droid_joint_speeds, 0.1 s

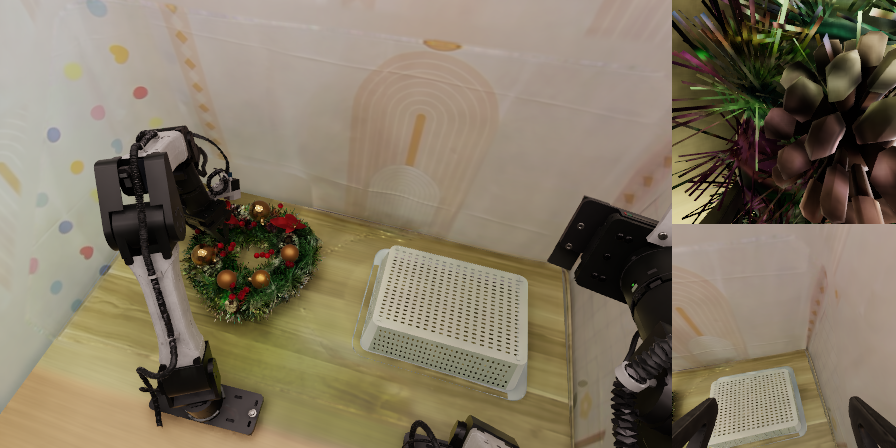R joints -16 60 122 -90 -1 0, 160 -271 490, 86 -21 -46, -24 -97 -1, 94. L joints 24 122 94 -75 9 41, 332 349 56, -14 -23 -96, -26 -93 26, 57. Camera -121 -42 801, 59 14 -80, 23 -97 0

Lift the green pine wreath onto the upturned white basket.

[0.00, 0.00, 0.00, 0.00, 0.00, 0.00, 0.00, -0.17, -0.35, -0.19, -0.07, 0.09, -0.50, 0.55]
